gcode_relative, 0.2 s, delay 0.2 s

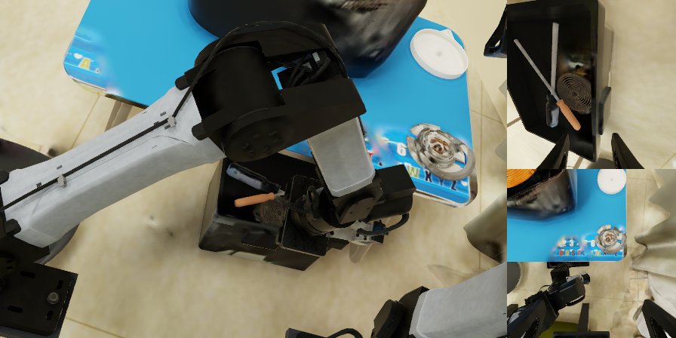R 276 -273 580, 45 0 -89, -1 -100 0, 95. L 260 -145 180, 40 3 -92, -91 -4 -40, 43. Camera -297 109 988, 61 -18 -77, 12 -94 31

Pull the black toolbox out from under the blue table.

T2 G91 G1 X4.3 Y-5.0 Z-18.1 A-0.2 B-0.1 C0.4 S41.5
